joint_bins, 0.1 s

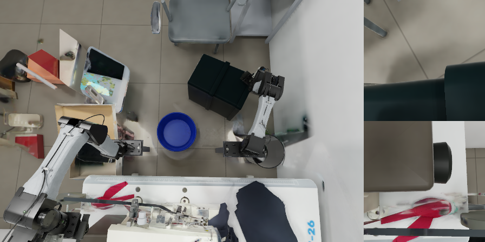R joints -13 76 98 -83 -5 -11, 272 -361 1032, 48 -2 -88, -2 -100 2, 92. L joints 161 179 96 32 -9 20, -507 457 427, -64 5 -77, 46 82 -33, 90. Camera 18 -6 1705, -16 0 -99, -2 100 0

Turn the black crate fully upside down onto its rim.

128 128 128 128 128 128 255 124 128 130 123 114 128 247
